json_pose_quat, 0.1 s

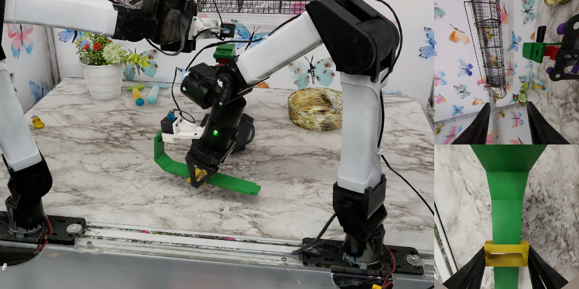R 170 2 51, 8 32 -95, 97 -24 1, 60. L 355 58 312, 97 -7 -22, -21 4 -98, 53. Camera -722 -154 617, 87 12 -48, 14 -99 0
{"right": {"position": [0.170, 0.002, 0.051], "rotation": [0.100, -0.775, -0.609, -0.133], "gripper": 0.060}, "left": {"position": [0.355, 0.058, 0.312], "rotation": [0.433, -0.523, 0.578, -0.453], "gripper": 0.053}}

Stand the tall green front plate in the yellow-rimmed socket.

{"right": {"position": [0.159, 0.000, 0.054], "rotation": [0.100, -0.774, -0.611, -0.130], "gripper": 0.049}, "left": {"position": [0.351, 0.057, 0.313], "rotation": [0.417, -0.528, 0.578, -0.463], "gripper": 0.054}}
